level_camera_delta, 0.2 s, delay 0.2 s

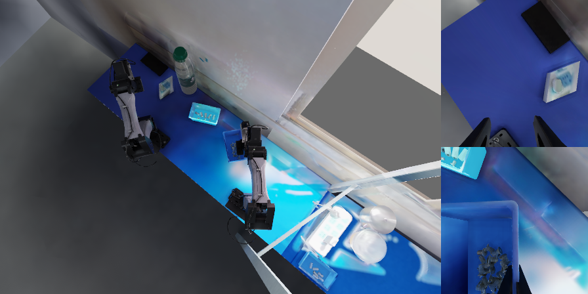R 104 1231 316, -20 90 39, 98 14 16, 3. L -414 1165 586, -13 88 46, 97 1 26, 49. Camera 1348, 0 97 24, 100 0 0

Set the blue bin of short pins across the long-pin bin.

R505487506504503499497 L500500500500500500501
